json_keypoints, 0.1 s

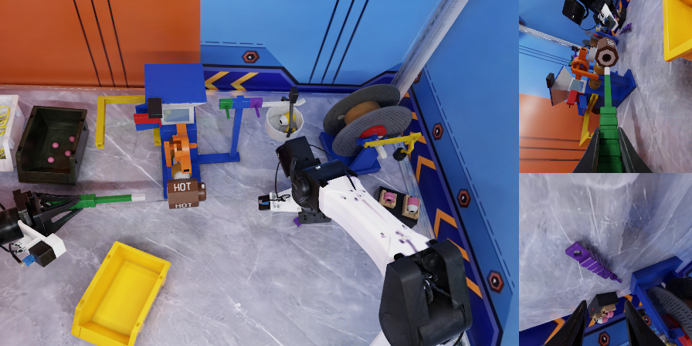R 369 -266 87, 30 -37 -88, 95 2 32, 43. L 359 234 123, 42 -90 -13, -36 -3 -93, 20. Camera 6 2 847, 50 -16 -85, -9 -99 14
{"right": {"points": [332.3, -221.6, 192.0, 339.1, -266.8, 76.7, 398.5, -265.6, 96.8]}, "left": {"points": [308.9, 342.1, 139.4, 352.1, 233.8, 104.6, 366.2, 234.8, 141.8]}}

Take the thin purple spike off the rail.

{"right": {"points": [326.3, -219.8, 195.7, 342.1, -257.2, 78.4, 397.3, -269.2, 106.8]}, "left": {"points": [308.6, 341.9, 139.6, 354.1, 233.8, 110.7, 363.7, 234.5, 136.1]}}
